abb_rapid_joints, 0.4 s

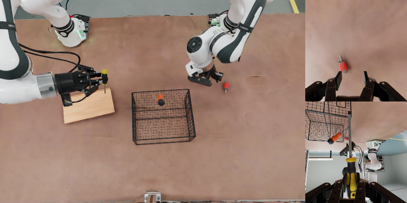R joints 37 14 -29 -108 74 86 59, 499 -173 383, -33 89 -32, -94 -34 3, 24. L joints -13 8 -24 -139 31 124 -29, 374 357 104, -1 46 -89, -50 -77 -39, 52. Camera 858 30 1040, -36 -1 -93, 1 100 -2
T_ROB_R: MoveAbsJ [36.9,14.1,-29.4,-107.8,74.3,85.9,58.7], vmax, fine, tool0;
T_ROB_R: g_MoveTo 23.8;
T_ROB_L: MoveAbsJ [-12.7,7.6,-24.1,-139.0,31.0,123.8,-29.2], vmax, fine, tool0;
T_ROB_L: g_MoveTo 52.4;

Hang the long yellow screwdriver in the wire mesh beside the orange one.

T_ROB_R: MoveAbsJ [36.6,22.0,-25.7,-102.6,86.6,86.8,56.3], vmax, fine, tool0;
T_ROB_R: g_MoveTo 0.2;
T_ROB_L: MoveAbsJ [-8.2,-0.2,-20.9,-148.0,23.7,133.6,-21.2], vmax, fine, tool0;
T_ROB_L: g_MoveTo 52.1;
